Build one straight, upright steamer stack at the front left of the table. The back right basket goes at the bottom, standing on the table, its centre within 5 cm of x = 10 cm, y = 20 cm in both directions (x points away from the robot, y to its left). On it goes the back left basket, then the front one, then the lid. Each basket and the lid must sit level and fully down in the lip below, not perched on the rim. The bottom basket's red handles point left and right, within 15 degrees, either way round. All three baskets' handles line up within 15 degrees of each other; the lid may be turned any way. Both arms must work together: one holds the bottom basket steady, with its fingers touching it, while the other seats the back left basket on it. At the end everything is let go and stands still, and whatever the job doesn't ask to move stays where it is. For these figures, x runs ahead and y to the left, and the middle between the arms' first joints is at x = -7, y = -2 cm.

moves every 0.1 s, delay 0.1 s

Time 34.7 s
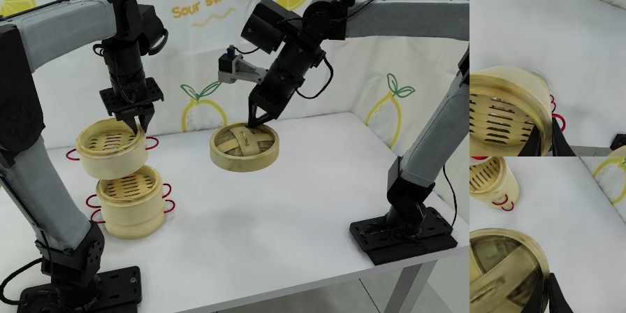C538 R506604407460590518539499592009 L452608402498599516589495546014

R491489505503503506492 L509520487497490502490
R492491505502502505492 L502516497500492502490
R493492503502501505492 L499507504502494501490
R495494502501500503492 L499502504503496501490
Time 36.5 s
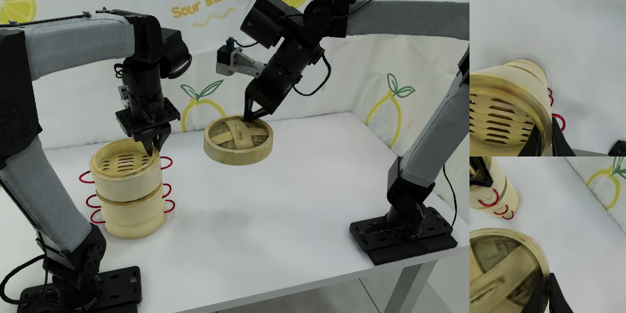C538 R504602408456587522542499591009 L457616397495599512584498554014

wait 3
L500501501
L500502501499501500490
L499505501
L499507500
L500508499
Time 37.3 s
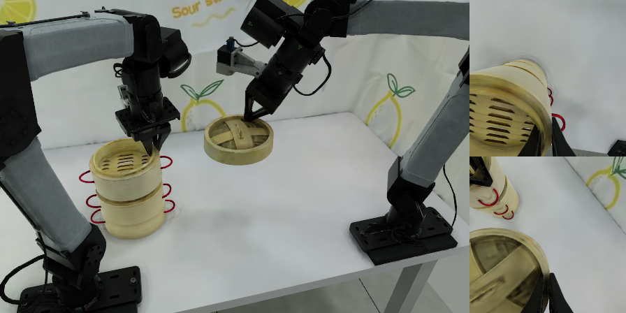C538 R504602408456587522542499591009 L457615397495599512584498554014

L500508500
L501505500
L501504501
L501506500
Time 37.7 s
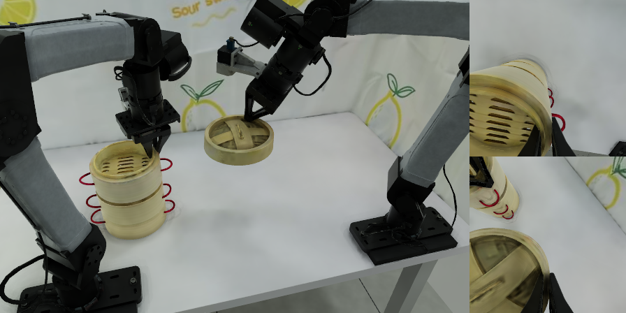C538 R504602408456587521542499591009 L457616397495599512584498554014

L500508500
L500510500
L500511500
L501508501
